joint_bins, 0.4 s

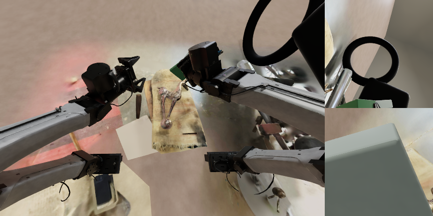R joints 35 90 62 -13 18 72, 394 -101 455, 77 16 -62, -40 -63 -66, 71. L joints -27 80 36 29 7 -107, 372 99 475, 80 -54 -26, 38 12 91, 94. Camera 53 12 857, 35 -1 -93, -2 -100 0

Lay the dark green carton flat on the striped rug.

140 146 128 162 132 163 178 128 128 128 128 128 128 255
